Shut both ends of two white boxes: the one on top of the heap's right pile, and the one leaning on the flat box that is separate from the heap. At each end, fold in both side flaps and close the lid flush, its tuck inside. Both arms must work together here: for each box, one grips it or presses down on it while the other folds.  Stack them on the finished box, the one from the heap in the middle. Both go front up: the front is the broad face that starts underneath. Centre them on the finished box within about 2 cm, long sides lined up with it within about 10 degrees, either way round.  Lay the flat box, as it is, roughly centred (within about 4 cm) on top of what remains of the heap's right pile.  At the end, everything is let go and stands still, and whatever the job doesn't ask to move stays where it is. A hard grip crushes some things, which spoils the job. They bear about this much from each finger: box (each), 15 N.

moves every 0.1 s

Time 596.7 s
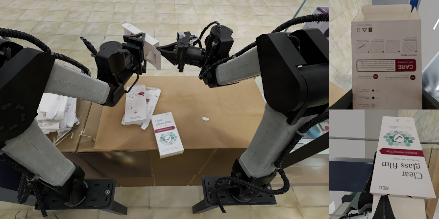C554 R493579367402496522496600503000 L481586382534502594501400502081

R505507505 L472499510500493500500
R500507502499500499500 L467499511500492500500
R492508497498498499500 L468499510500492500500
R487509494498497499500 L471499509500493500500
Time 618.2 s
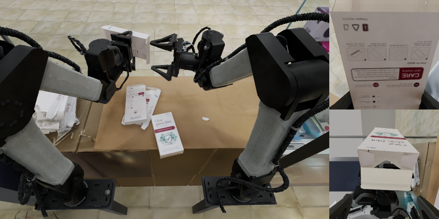C554 R488584365402498517498600498093 L470586385524503597501400503081

R501502500 L498496501
L499497501
L499497501
L500496501
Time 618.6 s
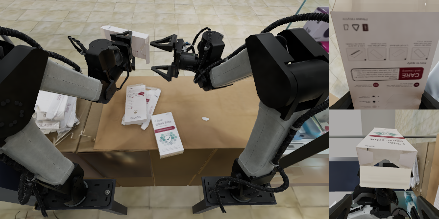C554 R488585365402499517498600498093 L469586385523503597501400503081

L500496501
L500496501
R501501501 L505497499501502500500
R501501502 L509497498501503500500
R501501502 L510497498501503500500
R501501501 L512497497501504500500
R501501501 L511497497501504500500
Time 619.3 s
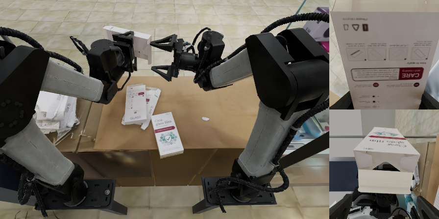C554 R488585365402498517498600498093 L472586385525503597501400503081

L511497497501504500500
R501501501 L509497498501503500500
L510497497501503500500
L511497497501504500500
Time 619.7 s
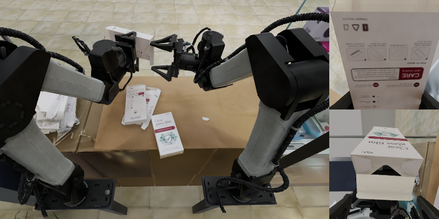C554 R488585365402498517498600498093 L473586384527503596501400503081

L509497498501503500500
L506497499
L504497499
L503497499
L503497499
L503497500
L503497500
L502497500
L502497500
L501497500
L501497500
L501497500
L501497500
L501497500
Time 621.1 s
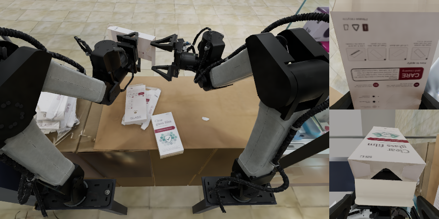C554 R489585365402498518498600498093 L475586384529503596501400503081

L501497500
L501497500
L500497500
L500497500
L500498500
L500498500
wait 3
R500501500499500500496
hold
